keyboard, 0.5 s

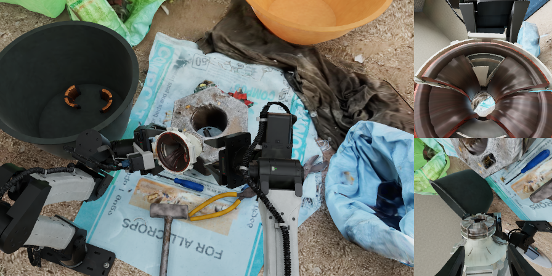R 8 785 397, -65 60 46, 8 66 -75, 50. L -64 824 438, 99 -13 6, 13 66 -74, 60. Camera 1051, 0 87 49, 100 0 0

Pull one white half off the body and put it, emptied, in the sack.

R> d1 z39 L> x41
